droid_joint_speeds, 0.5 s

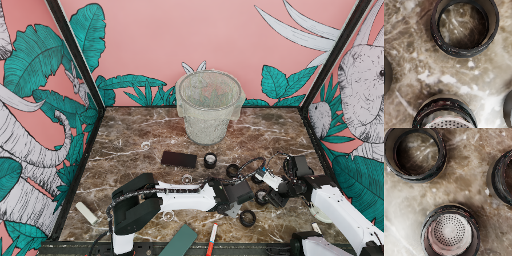R joints 7 59 34 -46 -16 -40, 203 -233 80, 27 32 -91, 76 -65 0, 56. L joints -76 106 71 -33 -15 -33, 172 -77 67, 35 -26 -90, -58 -82 2, 43. Camera -141 64 890, 64 0 -77, 1 -100 0

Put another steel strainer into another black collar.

[0.00, 0.00, 0.00, 0.00, 0.00, 0.00, 0.39, 0.00, 0.01, 0.01, -0.02, -0.01, 0.00, 1.00]
